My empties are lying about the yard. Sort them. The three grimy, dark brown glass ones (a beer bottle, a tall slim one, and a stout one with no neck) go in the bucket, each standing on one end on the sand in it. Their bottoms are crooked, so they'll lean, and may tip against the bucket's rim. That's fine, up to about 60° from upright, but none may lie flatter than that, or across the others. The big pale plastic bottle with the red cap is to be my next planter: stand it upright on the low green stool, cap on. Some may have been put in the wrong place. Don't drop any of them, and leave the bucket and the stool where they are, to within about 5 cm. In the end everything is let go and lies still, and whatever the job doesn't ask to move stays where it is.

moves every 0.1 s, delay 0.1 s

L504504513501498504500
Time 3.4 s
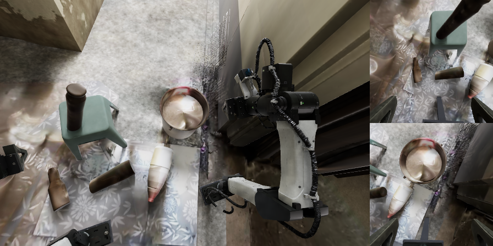C567 R565630320486588545595500531094 L399630268484588545595501531094

L507507526503496508500
L510511538505494511500
L507510542508490513500
L501506539509488514500
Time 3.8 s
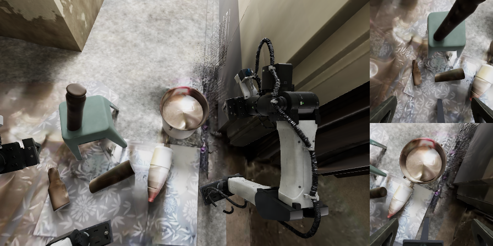C567 R565630320486588545595500531094 L405635277479587545595508530094

L500506540510486515500
L501507542511486515500
L503509542511486515500
L504510542511486515500
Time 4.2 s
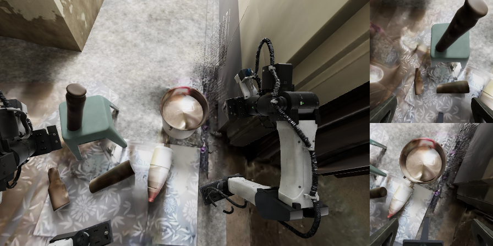C567 R565630320486588545595500531094 L410640288465581548591518536094

L505509542512485516500
L505508539513486516500
L506509537513486516500
L507510536514486517500
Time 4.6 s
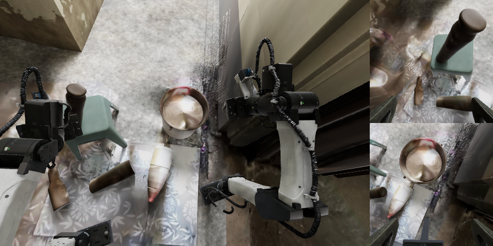C567 R565630320486588545595500531094 L415646300451572550585527544094

L507508533514487516500
L508511533514487516500
L509511532515487517500
L508509529514488515500
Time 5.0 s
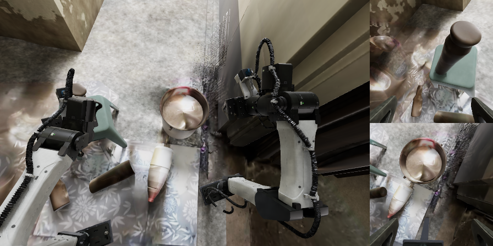C567 R565630320486588545595500531094 L420652311438559551577535553094

L510512528514488516500
L510513528515487517500
L509510525514488515500
L509510526515489515500
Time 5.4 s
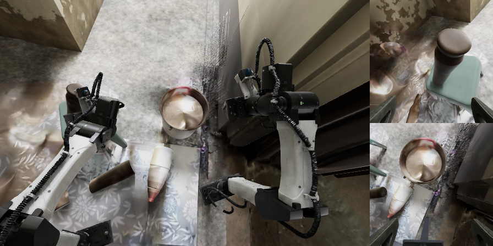C567 R565630320486588545595500531094 L425662319427546550568542561094

L508503526516489515500
L508499527517490514500
L506494520515492511500
L501493516513492509500
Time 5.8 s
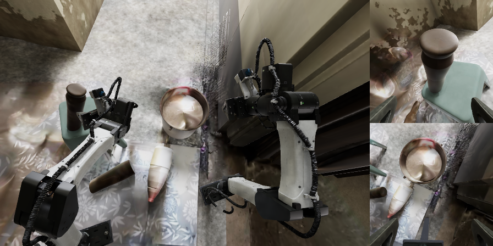C567 R565630320486588545595500531094 L428668326419533549559543568094

L497492515511493508500
L497495516509494507500
L496499513506494507500
L496498511505495506500
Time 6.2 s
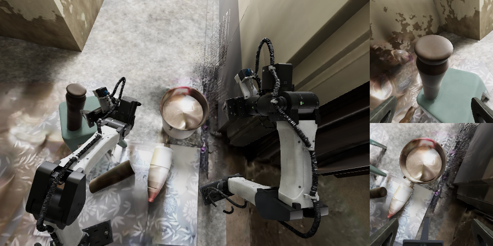C567 R565630320486588545595500531094 L428669330416526548555540573094

L497496510504495506500
L496496509504495506500
L496497509503495506500
L495499508503495506500
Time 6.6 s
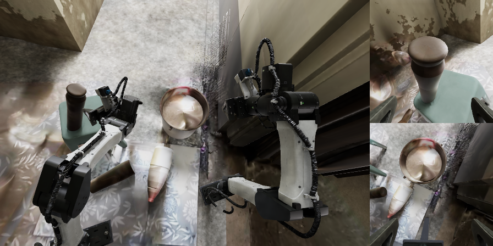C567 R565630320486588545595500531094 L429670333415523548553539575094

L495498506502496505500
L494496504502496504500
L495494502501496504500
L495494501501496504500
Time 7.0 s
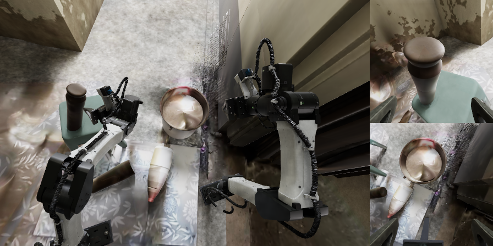C567 R565630320486588545595500531094 L428671334415521548552539576094

L495494501501496504500
L495495501500497504500
L496497501500497503500
L497498500
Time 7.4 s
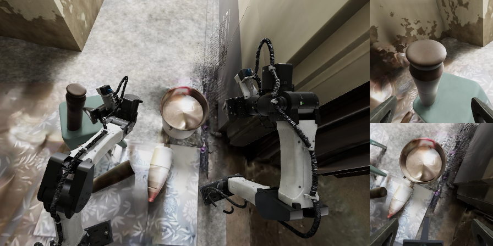C567 R565630320486588545595500531094 L427670334413519546549540577094

hold
hold
hold
hold
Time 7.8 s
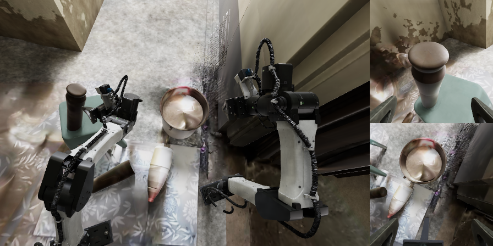C567 R565630320486588545595500531094 L427670334412518545548540578094

hold
L486502504
L472503507
L461505512
L458509514
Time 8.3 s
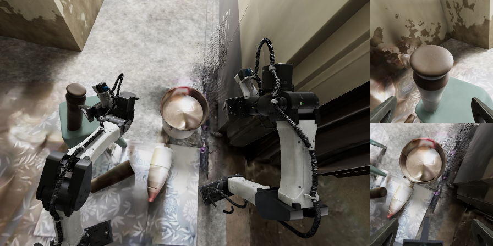C567 R565630320486588545595500531094 L419669335411517542545541580094

L466510518499504499500
L475511520500506499500
L482513520499507499500
L485511519500507498500
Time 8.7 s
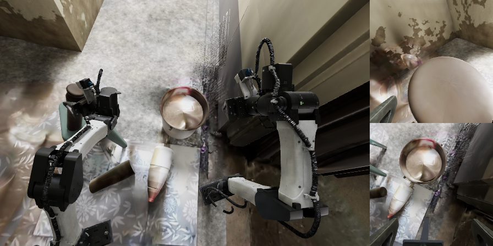C567 R565630320486588545595500531094 L407671339410517540543542580094

L492506516501507498460
L499501513503506498460
L505497511503506498460
L506497510504505498460
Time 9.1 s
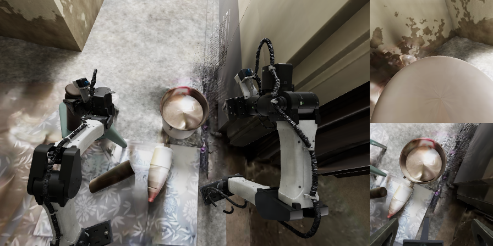C567 R565630320486588545595500531094 L403674340410518540544545578065

L506497510504505498460
L506497510504505498460
L505487509505505497490
L504478507505504497490
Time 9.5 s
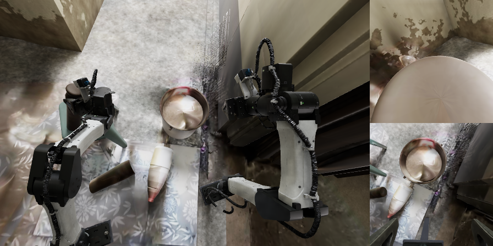C567 R565630320486588545595500531094 L404674341411518541545546577065

L503462506505503498490
L503447505505502498490
L503448503506501498490
L500450498507499499490
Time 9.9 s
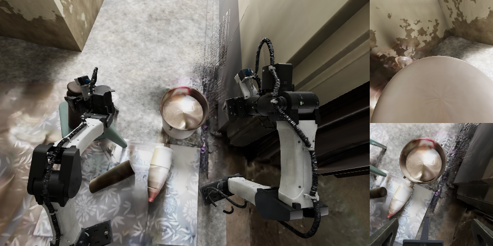C567 R565630320486588545595500531094 L405673345414521546550545574065

L498453493507497501490
L497453491507496501490
L497452491508496502490
L497451491508496502490
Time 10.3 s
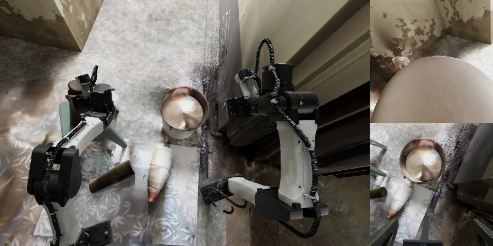C567 R565630320486588545595500531094 L406673345415523547552546572065

L496452492508496502490
L496459492507496502490
L497470494506496502490
L498484496503497502490
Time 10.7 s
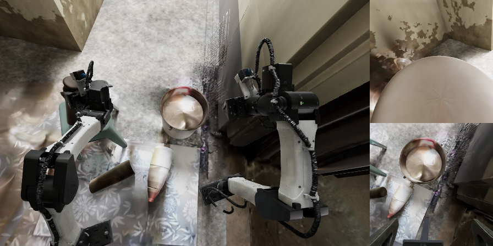C567 R565630320486588545595500531094 L405661343413519546549540577065

L499497499
L500505500
L501505502
L501505502
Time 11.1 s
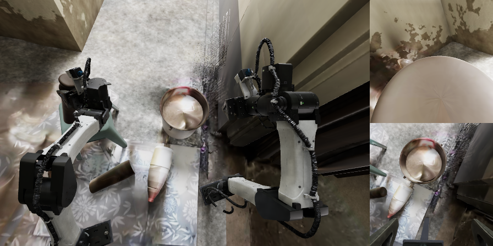C567 R565630320486588545595500531094 L404660343412517544547541578065

L500505502
L500505502
L501505502
L501505502
L501505502
L500505502
L501505502
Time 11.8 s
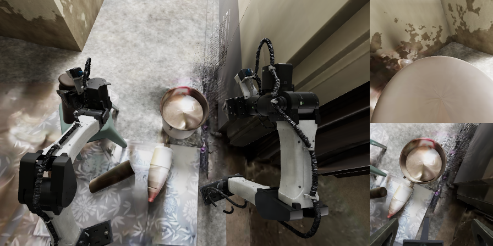C567 R565630320486588545595500531094 L404659343412517544547540578065

L500505501
L501505501
L500505501
L510492503499504500490
L519478504499507500490
L532473506499511500490
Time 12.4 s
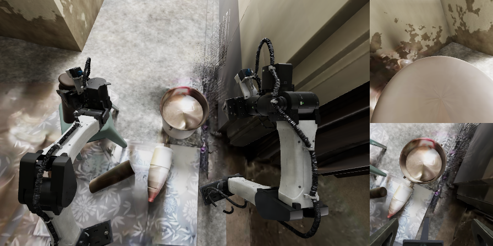C567 R565630320486588545595500531094 L405659343412517545548541578065

L543468508499514499490
L549463509500517499490
L550461508502517499490
L548461506503517499490
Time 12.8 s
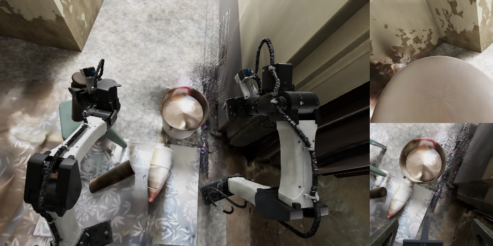C567 R565630320486588545595500531094 L419658347420519557559544568065

L546463505503517499490
L534467503503513499490
L535469503504514499490
L538470503505515499490
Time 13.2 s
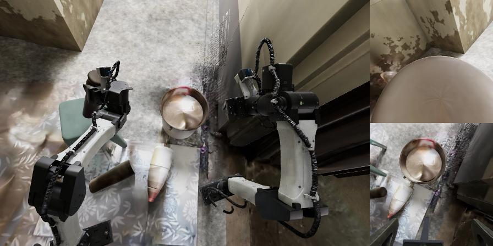C567 R565630320486588545595500531094 L431657349428520567567545558065

L545470503505517498490
L538470502506514498490
L541473501506515497490
L541474502506516498490
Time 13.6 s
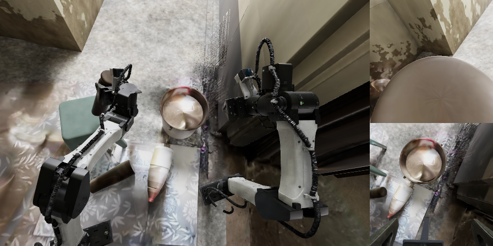C567 R565630320486588545595500531094 L443656351438521576575546549065

L545475502506517498490
L537476501506515498490
L540479500505516497490
L542482501505517497490
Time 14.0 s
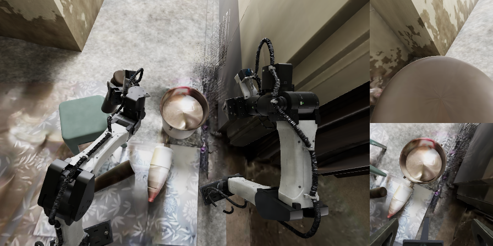C567 R565630320486588545595500531094 L455655352448521583580545539065

L547485501505518498490
L539484500505515498490
L543487501505517497490
L545491501504518498490
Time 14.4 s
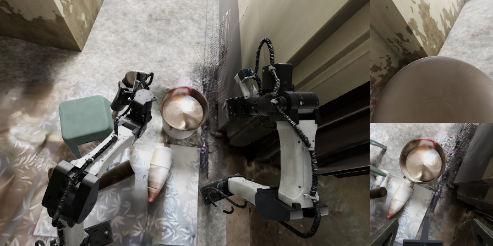C567 R565630320486588545595500531094 L466654352460520589585545528065

L549494502504519498490
L542494502504516498490
L545497502504517497490
L548501503504518498490
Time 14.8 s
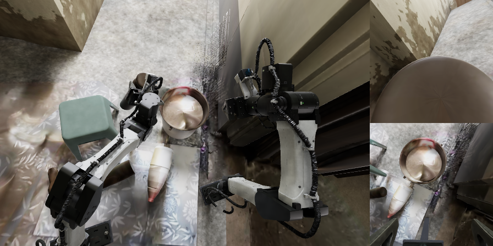C567 R565630320486588545595500531094 L477654352472520594588544516065

L553503504503520498490
L545499504504517497490
L548495503505518496490
L551488504506519495490
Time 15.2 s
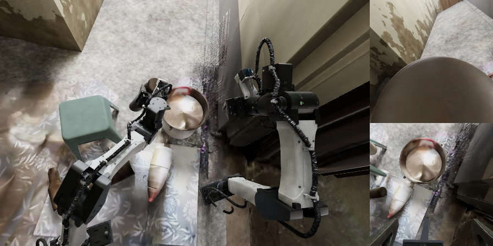C567 R565630320486588545595500531094 L488661351485524596589546502065

L556485504507521495490
L547482504508517495490
L550482502508518495490
L552484501508519495490
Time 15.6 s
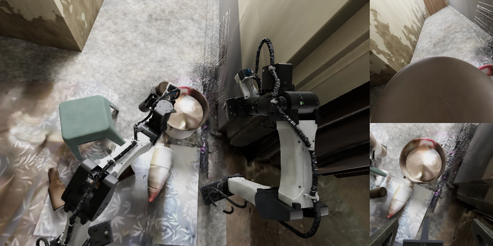C567 R565630320486588545595500531094 L499664351499525597588546490065

L557484501508521494490
L546482501508518494490
L549481499508519493490
L552481498509520493490
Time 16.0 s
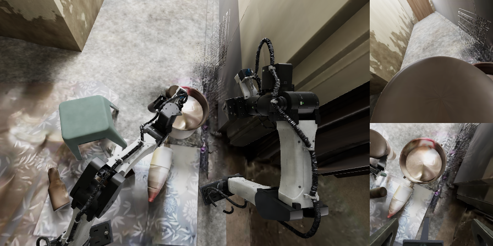C567 R565630320486588545595500531094 L510667351512526596586546477065

L558481498509522493490
L563482495509523493490
L565483492509524493490
L565482491509525492490
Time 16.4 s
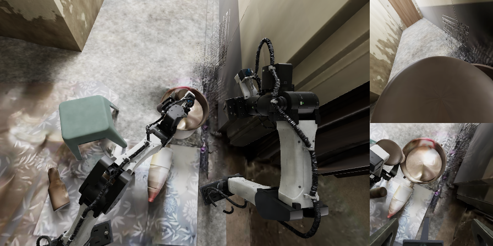C567 R565630320486588545595500531094 L523671350527527592581545463065

L549477493509520492490
L548477492509519492490
L549476491509519492490
L555478490510521492490
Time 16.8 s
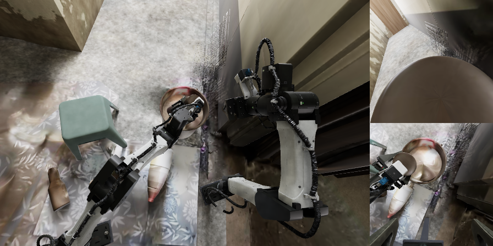C567 R565630320486588545595500531094 L534675348540527588575544452065

L548477490509519492490
L549482485508519492490
L550484483508519492490
L551485483509519492490
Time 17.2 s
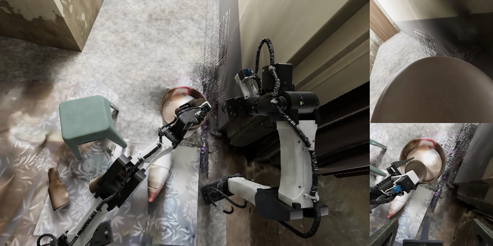C567 R565630320486588545595500531094 L545679345551527582569544442065

L545482485509517492490
L536484487509514491490
L527483491509511491490
L521481496509508490490
